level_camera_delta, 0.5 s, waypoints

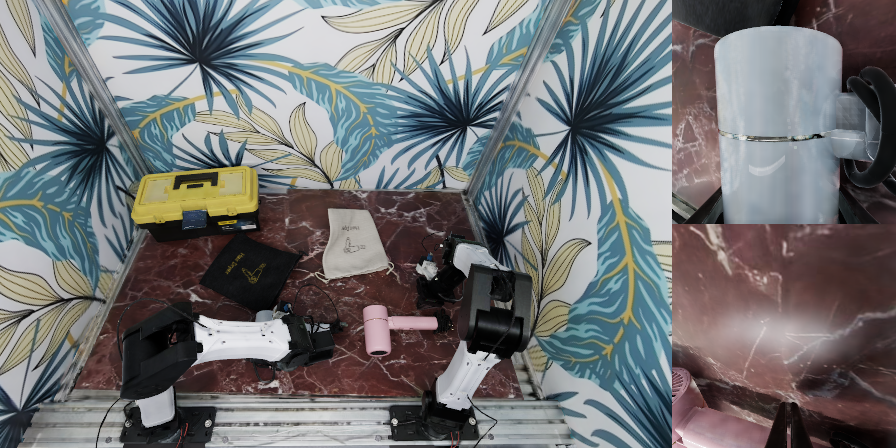R 255 860 394, -32 94 -10, 95 33 1, 0. L -164 850 271, -44 82 35, 88 48 -3, 65. Camera 886, 2 78 62, 100 -2 0

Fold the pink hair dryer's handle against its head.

L494498502502500503526
